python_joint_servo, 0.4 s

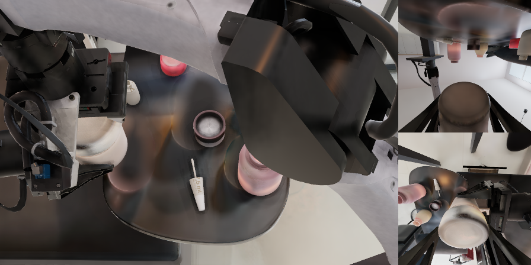R joints 46 127 117 -82 1 -116, 295 72 794, -2 -3 -100, 30 95 -3, 80. L joints 1 134 69 -65 77 -51, 294 70 720, -12 -98 -18, 99 -12 -2, 70. Camera -5 9 1328, 40 -9 -91, -32 -95 -5
right.servo_j([0.807, 2.219, 2.038, -1.432, 0.016, -2.025])
right.gripper.move(0.080)
left.servo_j([0.023, 2.332, 1.210, -1.136, 1.352, -0.892])
left.gripper.move(0.070)

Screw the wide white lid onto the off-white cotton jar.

right.servo_j([0.808, 2.205, 1.985, -1.385, 0.018, -2.005])
right.gripper.move(0.077)
left.servo_j([0.022, 2.328, 1.206, -1.132, 1.359, -0.896])
left.gripper.move(0.067)
